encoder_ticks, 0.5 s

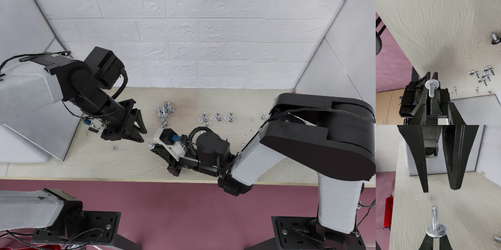R joints 63 117 35 73 -7 -7, 194 120 80, 34 93 -15, 94 -33 11, 9. L joints -22 73 57 -60 25 -107, 202 149 134, 3 -47 -88, 99 -13 10, 25. Camera -85 12 569, 60 3 -80, 3 -100 -1
2767,3379,2447,2881,1973,1968,9,1792,2882,2697,1362,2333,832,25

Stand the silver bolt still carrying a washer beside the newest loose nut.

2767,3379,2447,2881,1973,1968,0,1775,2898,2661,1396,2348,792,26
